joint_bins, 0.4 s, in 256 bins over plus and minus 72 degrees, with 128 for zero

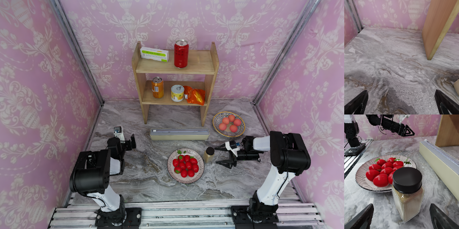R joints -8 108 44 -38 -77 -99, 262 -180 78, 10 97 -22, 99 -12 -5, 79. L joints 6 94 20 53 4 -2, 385 333 81, 93 3 -36, 5 -100 5, 94. Camera -135 73 885, 65 -1 -76, -2 -100 0

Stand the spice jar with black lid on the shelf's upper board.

133 129 113 191 125 174 217 128 128 128 128 128 128 255
